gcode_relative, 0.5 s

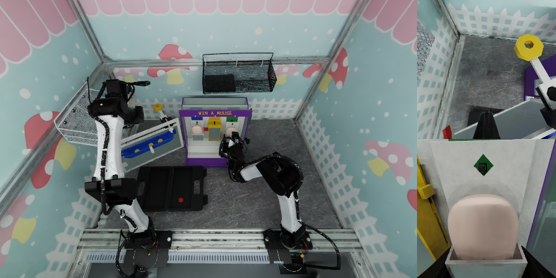R 477 -82 140, 100 0 -1, 0 -100 -4, 66. L 419 357 343, 61 8 -78, 13 -99 -1, 0. Camera -126 37 881, 62 1 -78, 0 -100 -1

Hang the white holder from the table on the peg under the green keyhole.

T1 G91 G1 X7.6 Y1.1 Z-1.6 A-0.4 B0.2 C0.4 S49.8
T2 G91 G1 X3.0 Y0.0 Z-12.8 A-0.1 B0.3 C-0.1 S0.0
